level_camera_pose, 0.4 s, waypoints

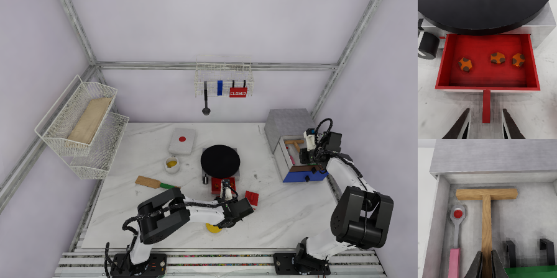R 441 741 545, -3 74 67, 100 -1 5, 11. L 78 861 380, -1 69 73, 100 0 1, 33. Camera 890, 1 76 65, 100 -1 0
R610685386497574567600499505011 L520715345499569573600500501033

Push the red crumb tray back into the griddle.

R610685386497575566600499506000 L520716345500570571600500500032
